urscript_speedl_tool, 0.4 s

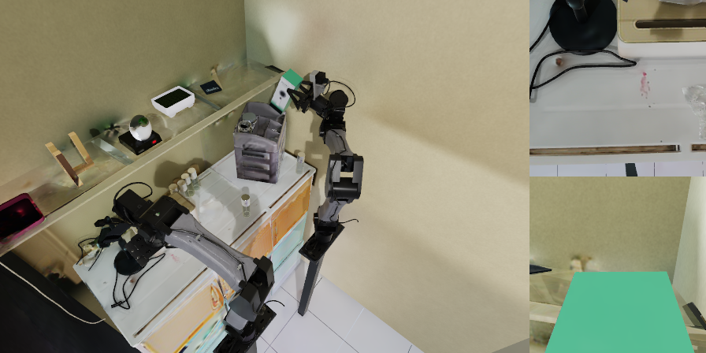R 108 535 945, -79 -29 54, 59 -12 80, 54. L -297 693 403, -33 89 32, 67 -2 74, 92. Camera 946, 0 73 68, 100 0 0

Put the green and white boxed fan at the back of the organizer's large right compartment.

speedl(in_tool([-0.026, 0.006, 0.007, 0.02, 0.01, -0.01]), a=5) # right
rq_move(218) # right
speedl(in_tool([0.000, 0.000, 0.000, 0.00, 0.00, 0.00]), a=5) # left
rq_move(0) # left
